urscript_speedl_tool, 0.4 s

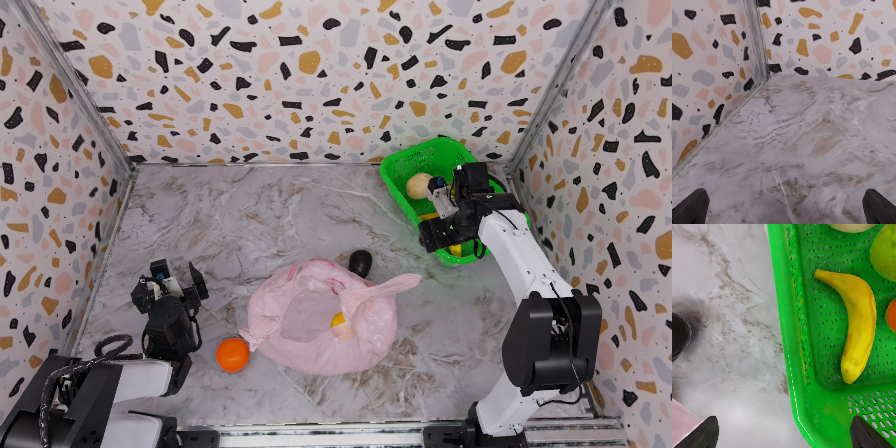R 243 772 492, -14 92 36, 94 1 33, 82. L -356 802 408, -39 18 90, 92 9 38, 94. Camera 924, 1 83 56, 100 -1 0

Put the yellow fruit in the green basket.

speedl(in_tool([-0.143, -0.252, -0.031, 0.00, 0.01, 0.01]), a=5) # right
rq_move(6) # right
speedl(in_tool([0.000, 0.000, 0.000, 0.00, 0.00, 0.00]), a=5) # left
rq_move(0) # left
